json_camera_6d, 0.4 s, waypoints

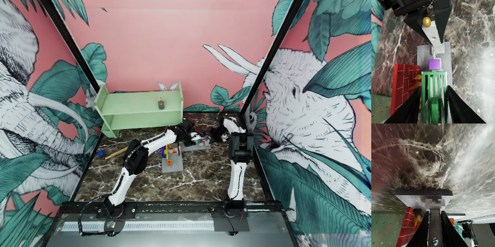R 174 128 984, -43 62 65, 14 76 -63, 20. L 58 119 949, 49 31 82, 10 91 -41, 47. Camera 891, 2 -63 -77
{"right": {"position": [0.174, 0.128, 0.984], "rotation": [0.891, 0.179, 0.418, 0.145, 0.760, -0.633], "gripper": 0.020}, "left": {"position": [0.058, 0.119, 0.949], "rotation": [0.868, -0.282, -0.408, 0.105, 0.908, -0.405], "gripper": 0.047}}

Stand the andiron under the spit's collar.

{"right": {"position": [0.173, 0.123, 0.982], "rotation": [0.889, 0.176, 0.422, 0.143, 0.769, -0.623], "gripper": 0.000}, "left": {"position": [0.058, 0.119, 0.949], "rotation": [0.868, -0.282, -0.409, 0.104, 0.908, -0.405], "gripper": 0.000}}
